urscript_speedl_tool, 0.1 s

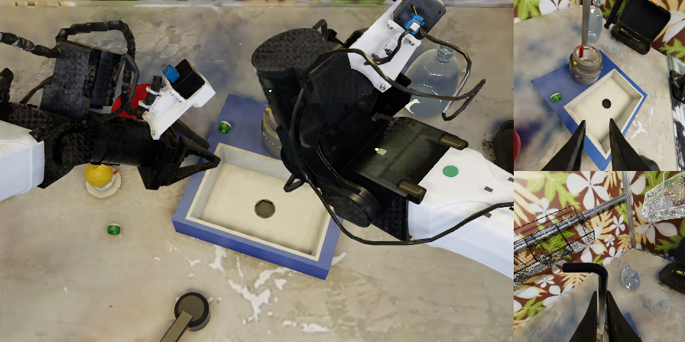R 128 398 379, 43 16 89, 82 35 -46, 11. L -66 571 337, 79 59 19, 41 -26 -87, 31. Camera 696, 0 88 48, 100 0 0

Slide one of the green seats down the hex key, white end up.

speedl(in_tool([0.000, 0.000, 0.000, 0.00, 0.03, -0.03]), a=5) # right
rq_move(255) # right
speedl(in_tool([-0.090, -0.010, -0.059, 0.49, -0.24, -0.44]), a=5) # left
rq_move(170) # left
